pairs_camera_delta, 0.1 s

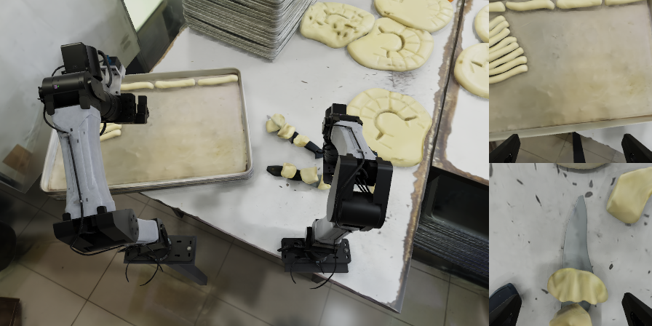R 283 24 940, 24 47 85, -12 88 -46, 94. L -295 -124 752, 2 -1 100, 100 0 -2, 94. Camera 925, -1 -46 -89

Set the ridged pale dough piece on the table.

R: position x=-24 y=+3 z=+1 rotation rx=+0.8 ry=+6.9 rz=+16.6 grip=+1 | L: position x=+0 y=+0 z=+0 grip=+1
